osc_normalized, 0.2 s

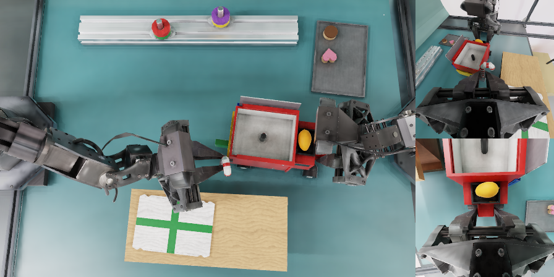R -15 -208 49, 5 40 -91, 99 -13 0, 40. L -56 -5 131, 16 -85 -50, -98 -18 -1, 11. Camera -167 -9 796, 23 4 -97, 1 -100 -4

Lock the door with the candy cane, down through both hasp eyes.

[0.000, 0.000, 0.000, 0.000, 0.000, 0.000, 0.35, 0.003, -0.001, -0.020, 0.000, 0.000, 0.000, 1.00]
